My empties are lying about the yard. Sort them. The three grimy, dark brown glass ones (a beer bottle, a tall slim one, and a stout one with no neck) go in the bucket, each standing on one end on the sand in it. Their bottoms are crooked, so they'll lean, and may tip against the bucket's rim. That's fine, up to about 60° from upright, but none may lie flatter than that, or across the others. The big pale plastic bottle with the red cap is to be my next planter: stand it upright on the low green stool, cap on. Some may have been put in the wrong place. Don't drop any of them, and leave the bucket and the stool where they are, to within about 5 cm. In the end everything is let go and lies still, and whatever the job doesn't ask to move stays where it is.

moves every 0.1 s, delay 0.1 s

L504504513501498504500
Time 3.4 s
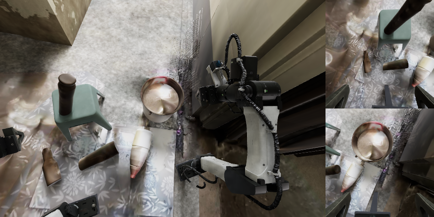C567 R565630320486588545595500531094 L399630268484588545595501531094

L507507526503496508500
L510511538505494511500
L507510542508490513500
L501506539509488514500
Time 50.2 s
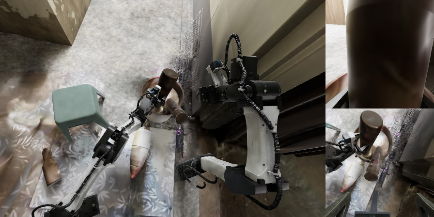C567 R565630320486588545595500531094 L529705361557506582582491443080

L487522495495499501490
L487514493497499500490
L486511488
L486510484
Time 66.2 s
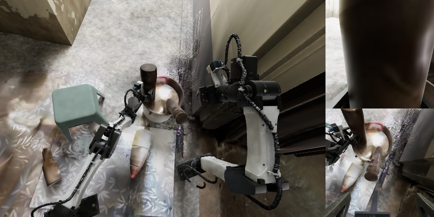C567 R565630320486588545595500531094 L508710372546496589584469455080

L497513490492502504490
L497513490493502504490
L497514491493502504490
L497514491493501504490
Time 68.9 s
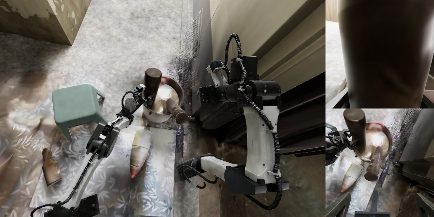C567 R565630320486588545595500531094 L514710365565499576575484436080

L507495484500515513490
L499496485499510509490
L495496486499507507490
L493495487500505506490
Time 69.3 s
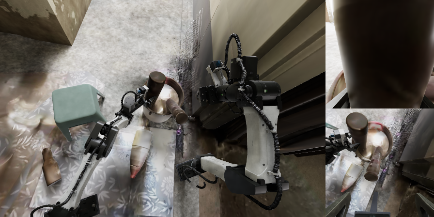C567 R565630320486588545595500531094 L515710361572504570569488429080

L492496488500504505490
L490497490501504505490
L489498492501503504490
L487498493500502504490
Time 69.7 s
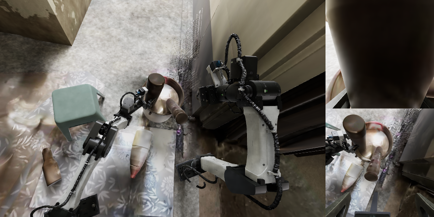C567 R565630320486588545595500531094 L514709358573504568568489427080

L486499493500502505490
L487500495499502505490
L489500497499502505490
L490501499499501505490
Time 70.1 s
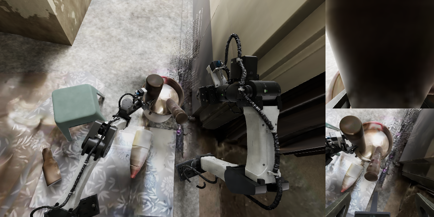C567 R565630320486588545595500531094 L514709357574504567567489427080

L490501499499501505490
L490501499499501505490
L490501499499501505490
L490501499499501505490
L490501499499501505490
L490501499499501505490
L490501499499501505490
L490501499499501505490
L490501499499501505490
L490501499499500505490
L496493500500500502490
L502485501500500499490
L501476501
L500466502
L500459503500498499490
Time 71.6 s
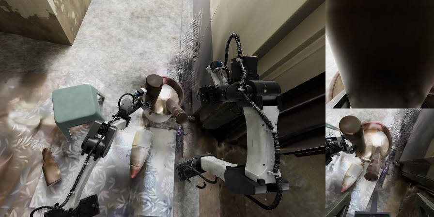C567 R565630320486588545595500531094 L513709356574504567567488427080

L500453505501497498490
L499452514501493495490
L496451522502488492490
L494452532502483489490
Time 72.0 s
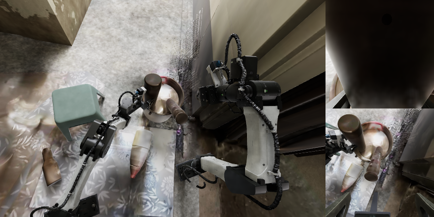C567 R565630320486588545595500531094 L512709358570509570571483431080

L493453540503479487490
L493456543506477487490
L491458542509476487490
L491458532510481489490
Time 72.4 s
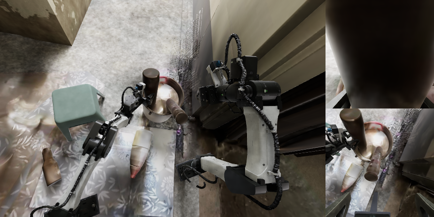C567 R565630320486588545595500531094 L511710367559509581579472446080

L490464526509485492490
L490468522509488493490
L492468518510490495490
L493473513509492497490
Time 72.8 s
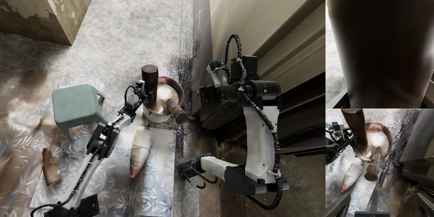C567 R565630320486588545595500531094 L511710372552506585582467453080

L494477510509493498490
L494479509509494499490
L494479508508495499490
L494482507507495500490
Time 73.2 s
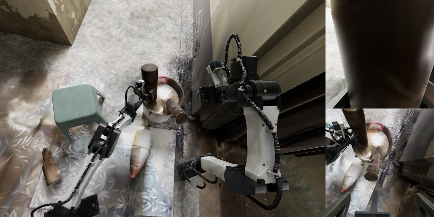C567 R565630320486588545595500531094 L511710372551504586582466454079

L494485506507495500490
L495488506507495500490
L495491506507495500490
L494491505506495501490
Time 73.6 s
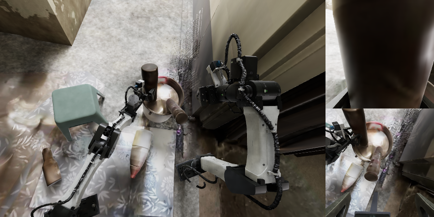C567 R565630320486588545595500531094 L511710373550501586582466453079

L494491505505495501490
L494491504504495501490
L494491504504495501490
L494491505504495502490
L493491505504495502490
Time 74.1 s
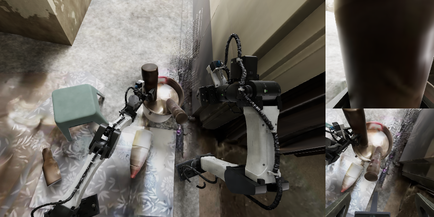C567 R565630320486588545595500531094 L511710373550500587582467453079

L494491504504496501490
L495491504504497502490
L496491503503498502490
L496492503503498501490
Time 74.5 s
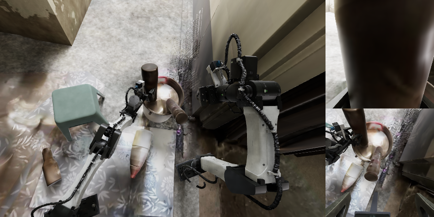C567 R565630320486588545595500531094 L511710373548500588583467454079

L495492503503498501490
L495492503503498500490
L495492503
L495492503
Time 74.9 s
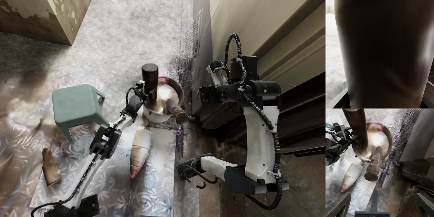C567 R565630320486588545595500531094 L511710373548500588583469455079

L496492503
L497492502
L497492502
L498493502
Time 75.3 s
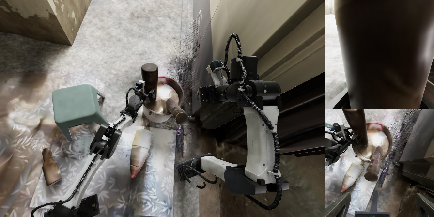C567 R565630320486588545595500531094 L511710373547500588584469455079

L498493502
L498493502
L498493502
L499493502
L500493501
L502494500
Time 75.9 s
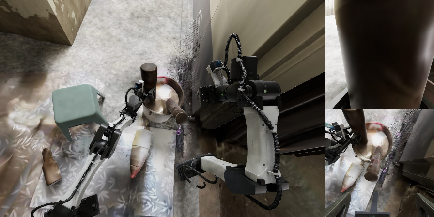C567 R565630320486588545595500531094 L509710374546500589585469456079

L504493499
L504494499
L504494499
L504499498501501502490
L504503497502500505490
L508504496504499509490
L511504495505499512490
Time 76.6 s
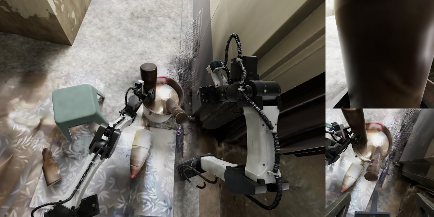C567 R565630320486588545595500531094 L509710374546500589585472456079

L511504495504500510490
L513504494503500510490
L514505494503500510490
L513505494503500509490
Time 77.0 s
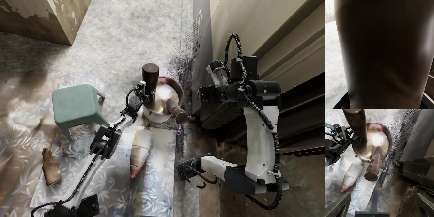C567 R565630320486588545595500531094 L511710373545500589588481456079

L514505494503500509490
L514505494502500509490
L513505494502500508490
L512505495501500507490
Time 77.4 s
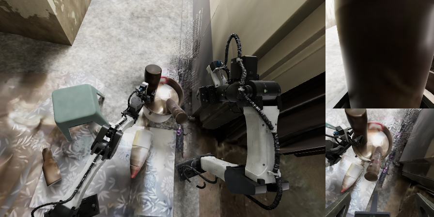C567 R565630320486588545595500531094 L512710372544500590589488456079

L511505495501501506490
L511506495500501506490
L510506496500501505490
L510506496500501504490
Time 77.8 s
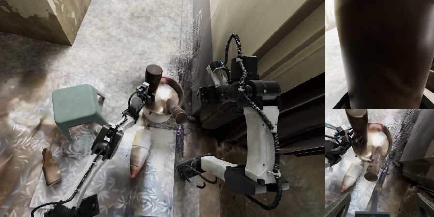C567 R565630320486588545595500531094 L513710372544500590589490456079

L510506496500501504490
L510506495499501504490
L509506495499501504490
L506506497499501504490
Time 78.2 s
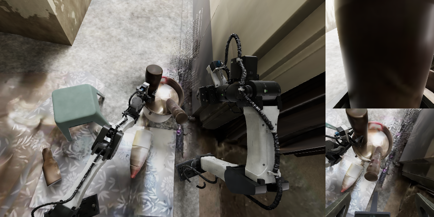C567 R565630320486588545595500531094 L513710373544499590590491456079

L505506497499501503490
L504506498498501503490
L503506498498501502490
L502506498
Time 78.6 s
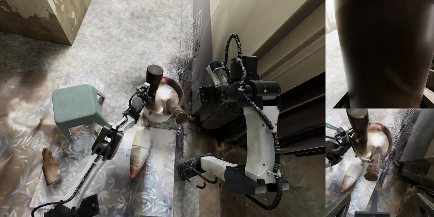C567 R565630320486588545595500531094 L513710372544499590590493456079

L502506498
L502506498
L502506498
L502506498
L501506498
L501506498
L501506498
L501506498498501501515
L501506499498501501515
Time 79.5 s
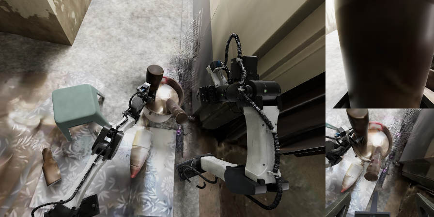C567 R565630320486588545595500531094 L513710372544499590590494456080

L501505499498501500513
L502486501503501495500
L502485502503501494500
L502485502503501494500
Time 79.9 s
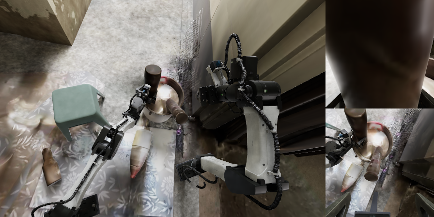C567 R565630320486588545595500531094 L513716372543506590590497457093

L502485502503501494500
L502485502503501495500
L502486502503501495500
L502486502504500497500
L501486502504500498500
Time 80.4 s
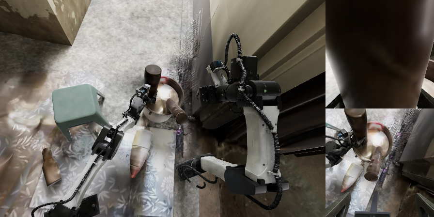C567 R565630320486588545595500531094 L513715372544505590590493456093

L500489502504500499500
L500491501503500499500
L500492501503499499500
L500494500
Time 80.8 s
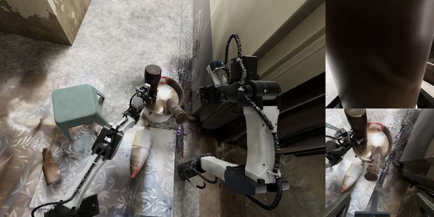C567 R565630320486588545595500531094 L513714372544504590590493456093

L499494500
L499494500
L500495500
L500497500
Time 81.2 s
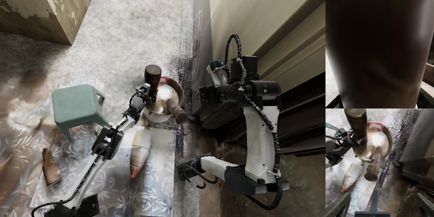C567 R565630320486588545595500531094 L513712372544502590590493456093

hold
hold
hold
hold
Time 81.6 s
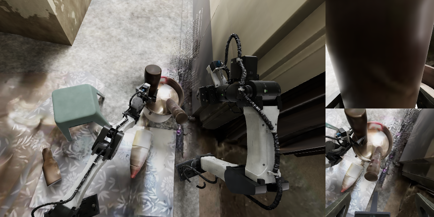C567 R565630320486588545595500531094 L513712372544501590590493457093

hold
L495498491
L490495482500500499500
L484490472
L482475471
L478472468
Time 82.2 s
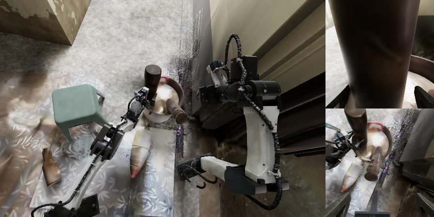C567 R565630320486588545595500531094 L510715363544505589589493456093

L478468467503499498500
L482467476504499498500
L488471475503498498500
L492479471501497499500
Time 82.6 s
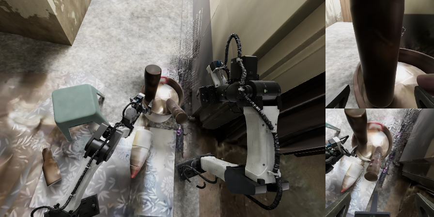C567 R565630320486588545595500531094 L505711353544505589590493456093

L493489463498496500500
L497495461497495500500
L497497461496494500500
L496498463496492500500
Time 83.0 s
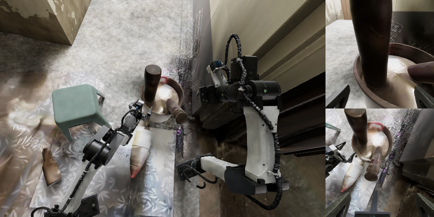C567 R565630320486588545595500531094 L506714339543512589590494457093

L494494476497493499500
L494494477497492499500
L493497474496492499500
L493502466494492500500
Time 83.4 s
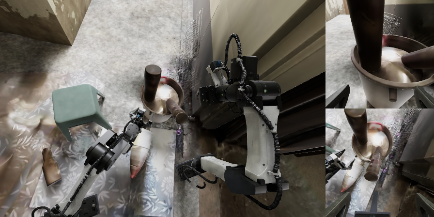C567 R565630320486588545595500531094 L506717329539517591592494462093

L495500474496493499500
L495502474495493499500
L493502473495492499500
L492506466494491500500
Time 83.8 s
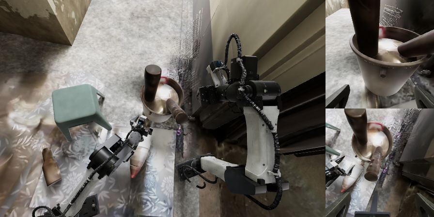C567 R565630320486588545595500531094 L507721318536524590593493465093

L494503474495493500500
L493504474495493500500
L491504473495492500500
L490508466494491501500
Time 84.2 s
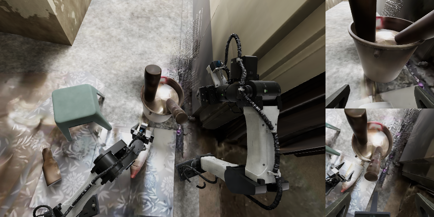C567 R565630320486588545595500531094 L508725307532530590595493468093

L493505473495493501500
L492506473495492501500
L488508472495491501500
L486512465493491502500
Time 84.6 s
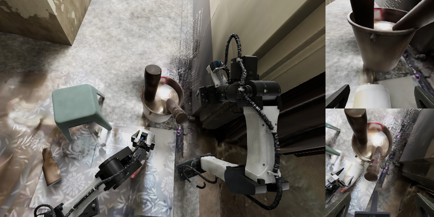C567 R565630320486588545595500531094 L509728297529534589596493471093

L488511472494493502500
L487512472494493503500
L484515470493492504500
L481521462492491506500
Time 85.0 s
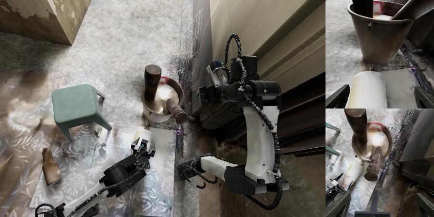C567 R565630320486588545595500531094 L510730287528537589596491473093

L483519469493493506500
L480520470493492507500
L475523469493492508500
L472527462492492509500
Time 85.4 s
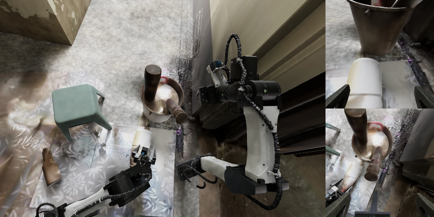C567 R565630320486588545595500531094 L511734277527541587596490475093

L474524468493493509500
L471526468493493509500
L467529468494492510500
L463532462494492512500
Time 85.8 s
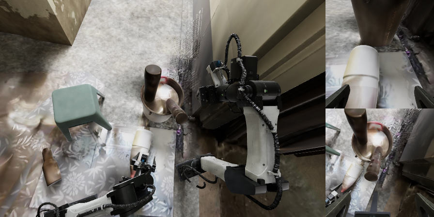C567 R565630320486588545595500531094 L511737266526545585596488476093

L465530469495494512500
L460531470495494513500
L456532470495493514500
L454534465496493514500
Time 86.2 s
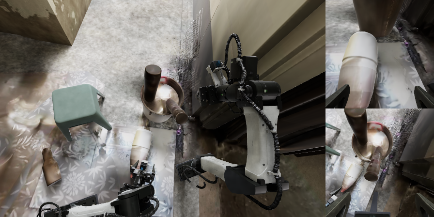C567 R565630320486588545595500531094 L510743255526549583596487477093

L457528472497494514500
L454528475498494514500
L453528477499494513500
L452530475499495514500
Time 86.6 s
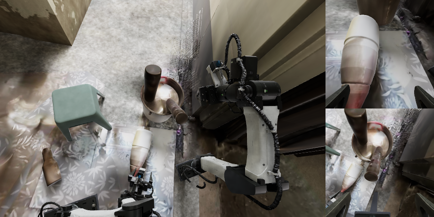C567 R565630320486588545595500531094 L506750244526554580597488477093

L456525479500496513500
L459522488501495512500
L461520496502495511500
L461520499502495512500
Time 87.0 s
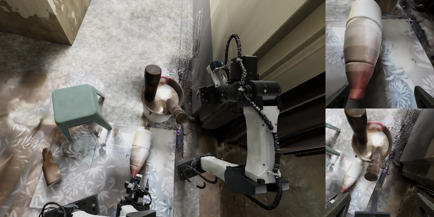C567 R565630320486588545595500531094 L503757236526558577596488476093

L461518499502497513500
L464515500503497513500
L466513501503497513500
L467512501503497513500
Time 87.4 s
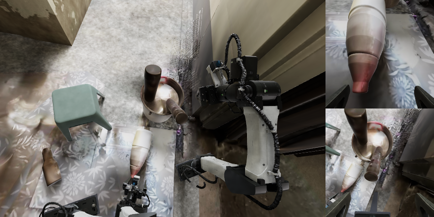C567 R565630320486588545595500531094 L501761234526559577597488477093

L466511502503498513500
L465512502503498513500
L464512503503498513500
L467509504503498513500
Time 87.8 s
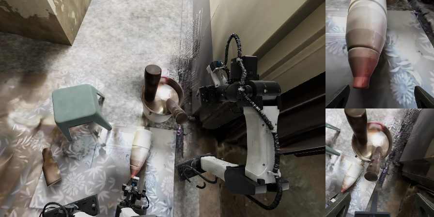C567 R565630320486588545595500531094 L500763232526560576597488477093

L469506506503498513500
L471504507503498513500
L471504507503498513500
L471504507503498513500
L471504507503498513500
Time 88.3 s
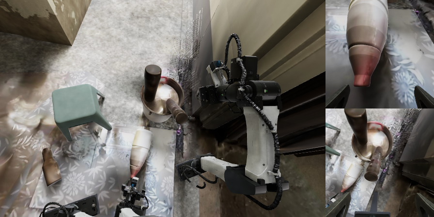C567 R565630320486588545595500531094 L499764232525560576597488477093

L474504506503498512500
L476503505503498510500
L481501504503499508500
L487499504503499506500
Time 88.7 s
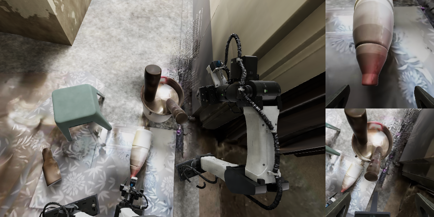C567 R565630320486588545595500531094 L495765233521561577597495478093

L491498503502499504500
L494498502
L497498501
hold
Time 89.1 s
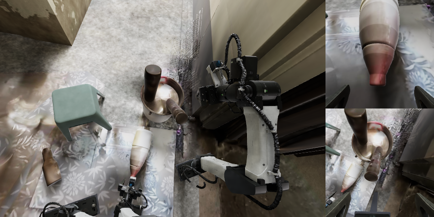C567 R565630320486588545595500531094 L492765233518560578598500478093

L502499500
L503499500
L502499500
L502499500
L503499499
L503500499
L503500500
L502499500
L504508509501501499500
L504517518
L506523527
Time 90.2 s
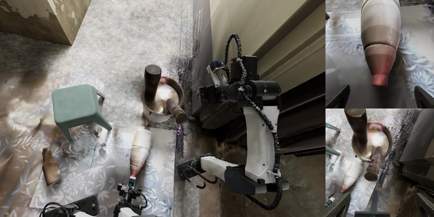C567 R565630320486588545595500531094 L492766235517560578598500479093

L510525530501502498500
L518522526501504497500
L524520522500506496500
L523517518499507496500
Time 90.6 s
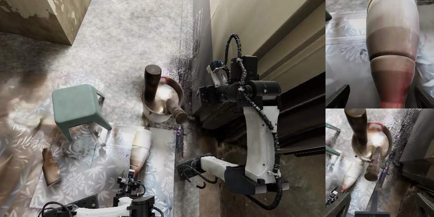C567 R565630320486588545595500531094 L490774245513558580598502482093

L520515517498506496500
L516510511499505497460
L513506506499504497460
L510504501499504498460
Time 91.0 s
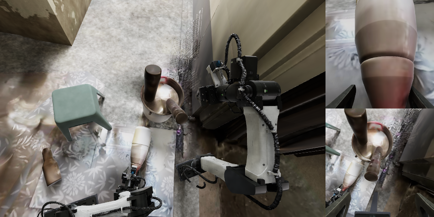C567 R565630320486588545595500531094 L493777249515558580598502480058

L510503500499504497460
L510503500499503496460
L510503500499503496460
L510503500499503497490
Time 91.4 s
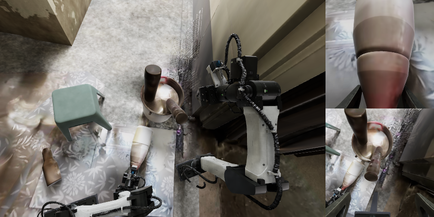C567 R565630320486588545595500531094 L493777250516558580598502479057

L509494500498502497490
L509485500498502497490
L508472500498502498490
L509460501499502498490
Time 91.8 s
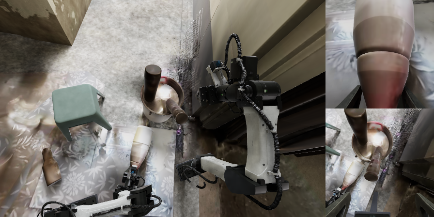C567 R565630320486588545595500531094 L493776250517560578597502477057

L511449503501501497490
L513442508503499496490
L513437512505497495490
L511436514506497496490
